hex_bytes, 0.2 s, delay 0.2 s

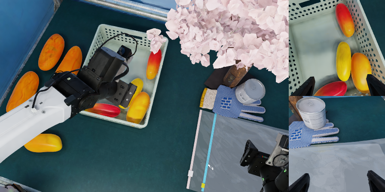R 365 703 102, 24 59 77, 95 1 -31, 92. L -74 631 284, 27 84 46, 86 1 -51, 86. Camera 762, 0 93 36, 100 0 0

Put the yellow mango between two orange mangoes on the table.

80080080080080080000078D7EF9388107D97F00C1
